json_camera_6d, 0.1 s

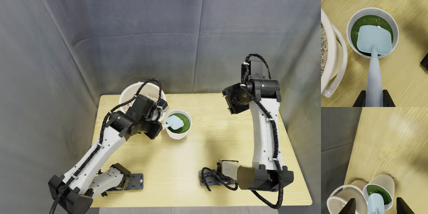R 274 -22 770, -8 11 99, 37 93 -7, 51. L -8 84 791, 49 17 86, 70 51 -50, 21. Camera 941, -1 -51 -86
{"right": {"position": [0.274, -0.022, 0.770], "rotation": [0.926, -0.357, 0.119, 0.367, 0.927, -0.075], "gripper": 0.051}, "left": {"position": [-0.008, 0.084, 0.791], "rotation": [0.519, -0.845, -0.127, 0.704, 0.507, -0.498], "gripper": 0.021}}

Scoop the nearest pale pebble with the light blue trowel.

{"right": {"position": [0.274, -0.022, 0.770], "rotation": [0.926, -0.358, 0.119, 0.368, 0.927, -0.074], "gripper": 0.051}, "left": {"position": [-0.004, 0.074, 0.778], "rotation": [0.584, -0.807, 0.087, 0.742, 0.488, -0.460], "gripper": 0.000}}
